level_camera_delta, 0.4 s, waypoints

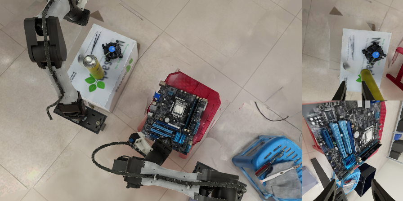R 50 994 42, 41 74 53, 43 -67 61, 57. L -298 1071 583, 8 97 21, 95 -1 -32, 26. Camera 1552, 0 98 20, 100 0 0

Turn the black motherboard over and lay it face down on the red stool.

R481546458537472480499 L499477503505500499499
